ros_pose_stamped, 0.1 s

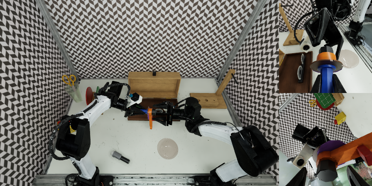R 290 -13 218, 15 99 -8, -56 1 -83, 68. L 302 49 211, -15 -93 -33, -99 16 -1, 21. Camera -119 57 879, 63 1 -77, 0 -100 -2
right_pose: {position: {x: 0.2899, y: -0.0130, z: 0.2178}, orientation: {x: -0.687, y: 0.265, z: 0.146, w: 0.661}}
right_gripper: {position: 0.0678}
left_pose: {position: {x: 0.3023, y: 0.0492, z: 0.2107}, orientation: {x: 0.524, y: -0.624, z: 0.378, w: 0.439}}
left_gripper: {position: 0.0209}

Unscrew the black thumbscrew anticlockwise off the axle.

right_pose: {position: {x: 0.2911, y: -0.0127, z: 0.2158}, orientation: {x: -0.685, y: 0.270, z: 0.147, w: 0.660}}
right_gripper: {position: 0.0676}
left_gripper: {position: 0.0000}
